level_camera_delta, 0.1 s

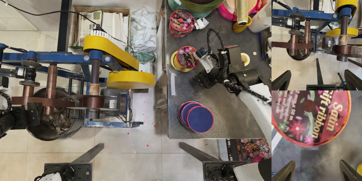R 277 776 186, -22 93 29, 81 1 59, 76. L -342 590 36, 1 90 43, 100 -3 4, 94. Camera 843, 0 99 14, 100 0 0

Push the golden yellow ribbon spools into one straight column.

R489521515506482504501 L500500500
